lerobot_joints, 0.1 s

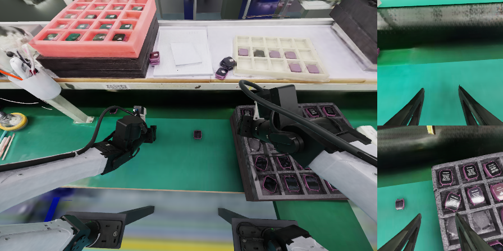R joints 16 79 60 -38 13 21, 346 -241 159, 57 -7 -82, -15 -99 -2, 60. L joints -26 96 40 14 -17 -16, 387 164 55, 76 -5 -65, -5 -100 1, 60. Camera 119 -40 565, 48 3 -88, 3 -100 -2
{"right_j1.pos": 15.6, "right_j2.pos": 79.2, "right_j3.pos": 59.7, "right_j4.pos": -38.4, "right_j5.pos": 13.1, "right_j6.pos": 21.1, "right_grip.pos": 65, "left_j1.pos": -26.4, "left_j2.pos": 96.4, "left_j3.pos": 39.6, "left_j4.pos": 13.7, "left_j5.pos": -16.5, "left_j6.pos": -16.1, "left_grip.pos": 65}

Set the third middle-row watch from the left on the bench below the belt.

{"right_j1.pos": 9.2, "right_j2.pos": 74.6, "right_j3.pos": 57.7, "right_j4.pos": -39.4, "right_j5.pos": 10.2, "right_j6.pos": 14.7, "right_grip.pos": 65, "left_j1.pos": -33.7, "left_j2.pos": 98.9, "left_j3.pos": 44.8, "left_j4.pos": 10.7, "left_j5.pos": -24.0, "left_j6.pos": -23.8, "left_grip.pos": 65}
